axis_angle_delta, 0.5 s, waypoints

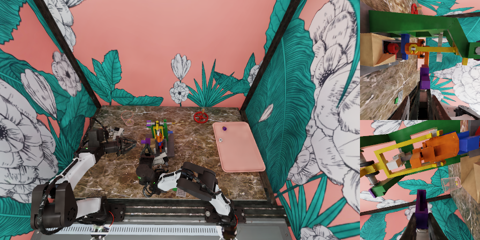R 287 106 175, 100 10 1, -2 27 -96, 16. L 294 174 187, 36 -89 -29, 7 -28 96, 32. Camera -122 -60 910, 63 -1 -78, 1 -100 2

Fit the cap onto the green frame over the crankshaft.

right position: -0.1 -0.1 -0.8; rotation: -0.99 0.14 0.00 1.1; gripper: 0.0
left position: 0.0 0.0 0.0; rotation: -0.11 0.58 -0.81 0.1; gripper: 3.2
